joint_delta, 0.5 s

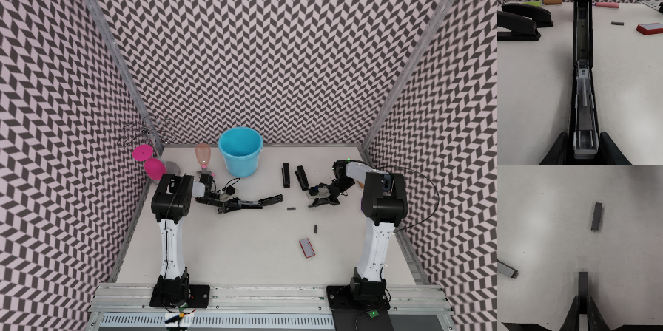R joints -3 125 86 -64 -34 -111, 357 -229 30, -16 57 -81, 97 25 -2, 9. L joints -5 128 66 -16 67 76, 365 115 12, -1 -92 -38, -100 0 2, 32. Camera -120 53 885, 64 2 -77, 1 -100 -2

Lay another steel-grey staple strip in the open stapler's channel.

R633312373578502731495 L500500500500500500488
